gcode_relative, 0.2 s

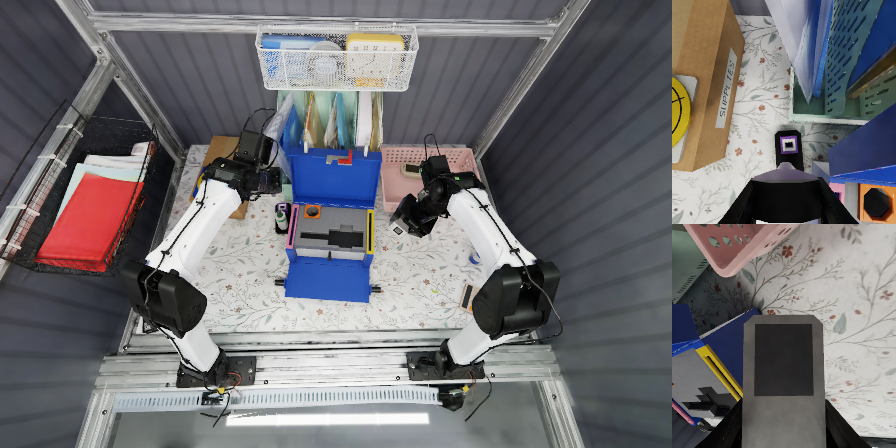R 362 -203 143, 12 34 -93, -55 -76 -35, 50. L 472 171 205, 57 -1 -82, 2 -100 2, 42. Camera 1 1 850, 46 -2 -89, -3 -100 1

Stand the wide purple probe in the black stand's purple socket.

T1 G91 G1 X0.0 Y0.0 Z0.0 A0.0 B0.0 C0.0 S9.0
T2 G91 G1 X3.8 Y0.2 Z-13.3 A-0.1 B0.3 C0.3 S0.0
